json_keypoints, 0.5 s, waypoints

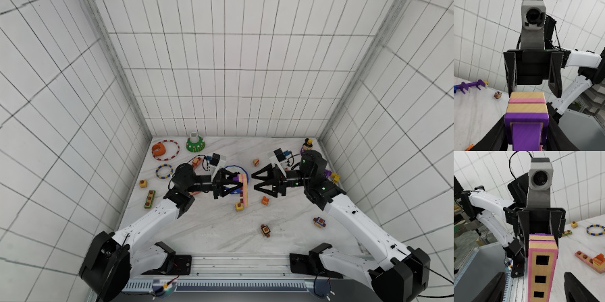R 198 -41 351, -4 100 -8, 94 1 -34, 56. L 204 17 339, 2 -100 7, -94 1 33, 31. Camera -129 61 893, 65 0 -76, 0 -100 0
{"right": {"points": [203.0, -160.2, 360.3, 162.4, -41.1, 363.7, 233.9, -40.3, 337.4]}, "left": {"points": [201.4, 136.3, 330.5, 179.6, 16.8, 347.8, 227.7, 16.5, 330.9]}}

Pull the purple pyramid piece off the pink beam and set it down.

{"right": {"points": [207.1, -128.9, 355.7, 170.2, -8.7, 359.2, 240.8, -10.0, 332.3]}, "left": {"points": [201.1, 136.4, 330.5, 194.0, 16.8, 342.7, 212.9, 16.7, 336.1]}}
